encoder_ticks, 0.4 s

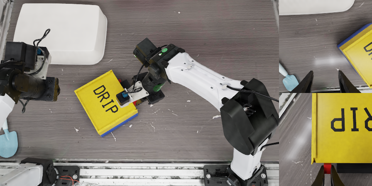R joints 41 113 84 -57 -30 -80, 235 10 81, -26 43 -86, 85 53 1, 12. L joints -5 71 62 -66 0 -1, 246 279 156, 26 -3 -96, -8 -100 1, 48. Camera -8 -7 851, 33 1 -94, 0 -100 -2
2514,3334,3009,1402,1708,1138,12,1986,2853,2755,1297,2048,2041,48

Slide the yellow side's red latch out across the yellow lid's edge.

2514,3324,3008,1402,1704,1137,0,1986,2853,2755,1297,2048,2041,48
